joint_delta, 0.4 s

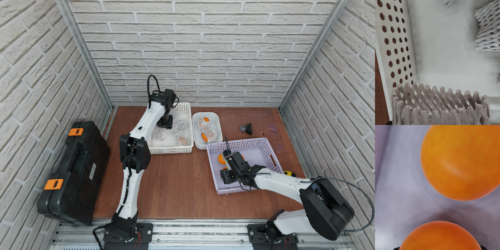R joints 36 81 35 -17 7 14, 259 -147 30, 44 17 -88, 35 -94 -1, 60. L joints -17 134 135 -82 -16 -12, 474 205 138, 22 21 -95, -4 -97 -23, 68. Camera -130 58 897, 63 0 -78, 1 -100 0

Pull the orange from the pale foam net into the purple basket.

R500494506487500500494 L502495472525500502490
